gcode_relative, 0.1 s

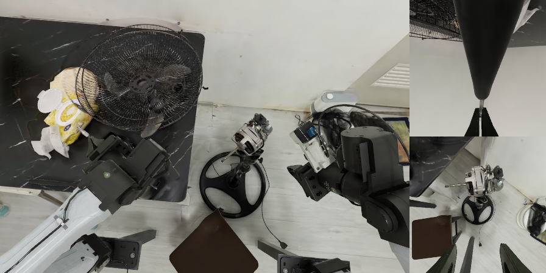R 263 -184 264, 39 32 -86, 64 -77 1, 50. L 279 307 243, 58 74 -34, -79 61 -5, 4. Camera 134 23 820, 30 3 -95, 9 -100 0

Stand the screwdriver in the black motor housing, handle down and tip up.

T2 G91 G1 X0.0 Y-0.2 Z-3.1 A1.7 B0.3 C0.5 S1.2
